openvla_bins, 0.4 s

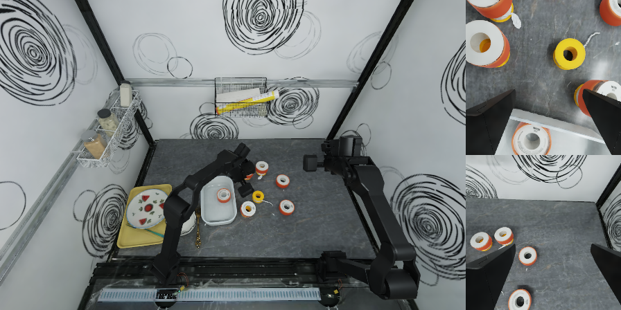R 346 14 758, -4 -18 98, 100 -4 4, 85. L 49 139 912, 33 53 78, 39 68 -62, 74. Camera 896, 0 -64 -77

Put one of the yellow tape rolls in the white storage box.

128 128 128 128 128 128 251 168 149 143 119 113 153 220
